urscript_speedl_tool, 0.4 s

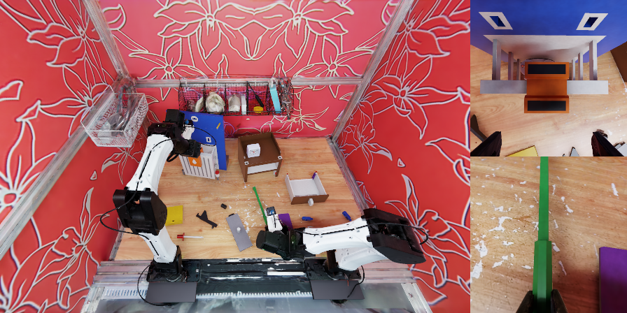R 137 814 310, -16 71 69, 97 -1 25, 16. L -204 604 559, 9 88 46, 98 -1 -19, 78. Camera 862, -1 75 66, 100 1 0

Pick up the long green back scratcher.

speedl(in_tool([0.047, 0.063, 0.011, 0.02, 0.04, 0.12]), a=5) # right
rq_move(255) # right
speedl(in_tool([0.000, 0.000, 0.000, 0.00, 0.00, 0.00]), a=5) # left
rq_move(40) # left
